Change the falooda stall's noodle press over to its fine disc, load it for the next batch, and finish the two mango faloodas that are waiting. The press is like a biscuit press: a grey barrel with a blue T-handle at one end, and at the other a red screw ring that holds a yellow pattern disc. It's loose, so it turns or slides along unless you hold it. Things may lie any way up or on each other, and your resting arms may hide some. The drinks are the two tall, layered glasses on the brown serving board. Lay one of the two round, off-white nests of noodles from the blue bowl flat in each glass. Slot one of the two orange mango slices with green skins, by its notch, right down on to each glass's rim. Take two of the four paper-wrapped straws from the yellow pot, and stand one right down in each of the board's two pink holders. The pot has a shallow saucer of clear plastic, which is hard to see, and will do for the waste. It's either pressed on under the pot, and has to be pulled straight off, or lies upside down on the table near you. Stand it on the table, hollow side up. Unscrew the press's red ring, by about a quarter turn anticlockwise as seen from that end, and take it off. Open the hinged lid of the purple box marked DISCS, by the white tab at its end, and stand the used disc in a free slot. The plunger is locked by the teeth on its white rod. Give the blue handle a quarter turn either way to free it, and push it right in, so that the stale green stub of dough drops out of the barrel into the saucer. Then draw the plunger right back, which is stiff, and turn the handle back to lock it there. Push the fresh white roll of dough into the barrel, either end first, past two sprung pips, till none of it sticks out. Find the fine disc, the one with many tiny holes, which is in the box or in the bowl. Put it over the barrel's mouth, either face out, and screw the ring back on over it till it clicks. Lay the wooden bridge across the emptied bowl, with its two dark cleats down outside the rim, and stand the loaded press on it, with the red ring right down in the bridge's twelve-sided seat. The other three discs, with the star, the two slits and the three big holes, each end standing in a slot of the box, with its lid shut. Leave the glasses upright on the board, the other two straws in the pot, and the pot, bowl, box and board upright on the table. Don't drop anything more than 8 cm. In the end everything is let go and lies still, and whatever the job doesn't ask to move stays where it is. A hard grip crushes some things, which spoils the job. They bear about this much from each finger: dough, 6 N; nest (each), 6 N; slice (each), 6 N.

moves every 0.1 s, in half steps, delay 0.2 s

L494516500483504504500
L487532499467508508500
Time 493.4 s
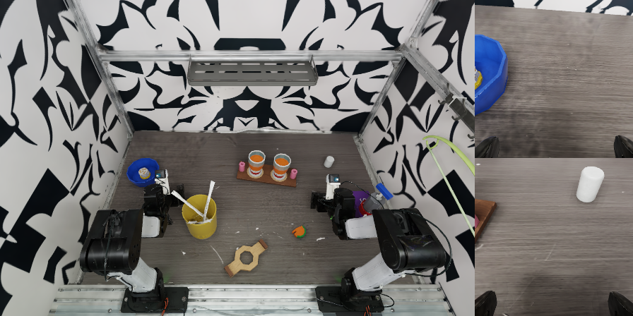C551 R593715380504552585600495498091 L439709382499545589600495503091

L466498525463510511500
L450458549469512513500
L439432551471512512500
L438428536471514512500
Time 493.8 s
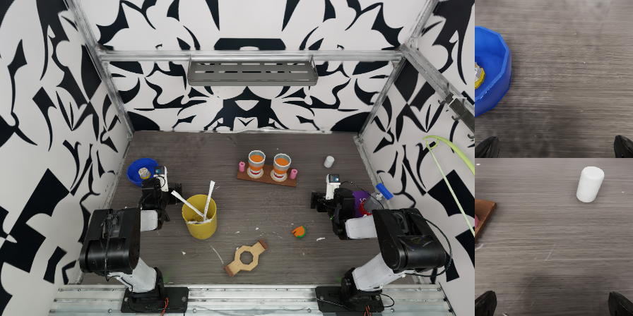C551 R593715380504552585600495498091 L435709385498554584600498503091

L437460518462516508489
L436486509457518506489
L435528502452516500473
L437556496450516495478
